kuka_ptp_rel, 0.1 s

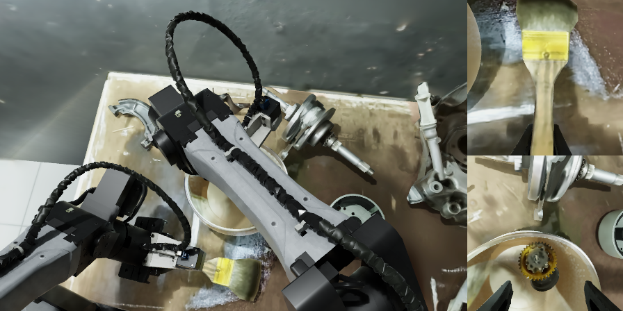R joints 50 121 99 -76 27 74, 299 5 101, 26 -39 -88, -42 -87 26, 74. L joints -11 68 20 -34 34 76, 134 108 22, 0 -56 -83, -100 0 0, 21. Camera 93 -5 700, 35 8 -93, 22 -97 0

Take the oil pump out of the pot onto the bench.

R: PTP_REL {A1 -0.17, A2 0.49, A3 -1.84, A4 2.49, A5 0.00, A6 -0.32}
R: GRIP(73.0)
L: GRIP(0.0)
